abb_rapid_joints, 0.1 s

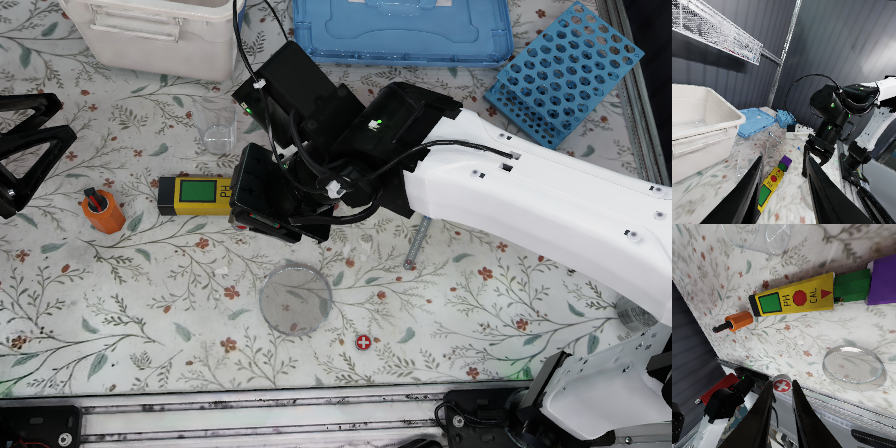R joints 51 94 70 -41 -16 67, 211 26 130, 4 49 -87, -21 -85 -48, 20. L joints 8 56 14 54 68 -30, 249 182 257, 49 -87 9, -84 -44 32, 43. Camera -1 3 694, 34 -12 -93, -4 -99 11
T_ROB_R: MoveAbsJ [50.6,94.2,70.4,-41.3,-15.5,66.7], vmax, fine, tool0;
T_ROB_R: g_MoveTo 19.9;
T_ROB_L: MoveAbsJ [7.7,55.7,14.0,54.3,67.7,-30.3], vmax, fine, tool0;
T_ROB_L: g_MoveTo 43.0;

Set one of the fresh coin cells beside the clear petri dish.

T_ROB_R: MoveAbsJ [55.2,106.0,79.7,-50.4,-4.0,70.0], vmax, fine, tool0;
T_ROB_R: g_MoveTo 0.0;
T_ROB_L: MoveAbsJ [7.7,55.7,14.0,54.2,67.7,-30.3], vmax, fine, tool0;
T_ROB_L: g_MoveTo 43.4;
